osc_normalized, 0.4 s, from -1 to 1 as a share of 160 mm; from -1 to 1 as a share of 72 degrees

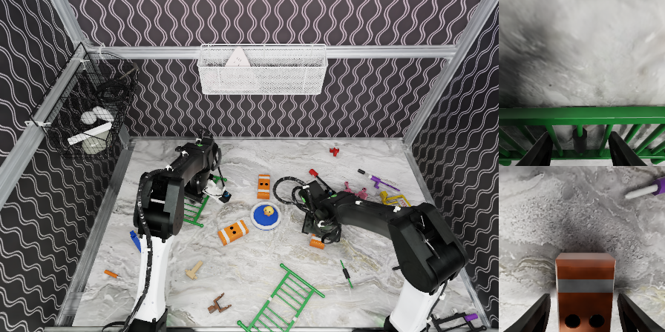R 314 -161 19, 24 -8 -97, -30 -95 1, 65. L 457 251 14, 8 23 -97, -94 34 1, 56. Camera -125 56 891, 63 1 -78, 0 -100 -1

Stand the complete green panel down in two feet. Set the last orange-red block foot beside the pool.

[0.000, 0.000, 0.000, 0.000, 0.000, 0.000, 0.28, -0.003, 0.001, -0.010, 0.000, 0.000, 0.000, 0.19]
